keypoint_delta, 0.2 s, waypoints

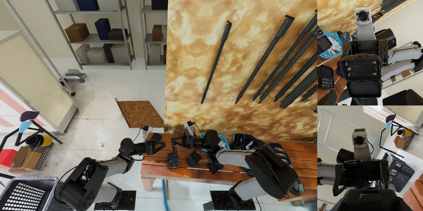R 77 642 322, -100 -2 10, 3 90 44, 61. L 14 638 296, 99 -6 13, 1 -87 -49, 87. Camera 854, -1 74 67, 100 2 0

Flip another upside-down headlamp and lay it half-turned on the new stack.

R503491502503502503499480500 L510512495501498494501506498
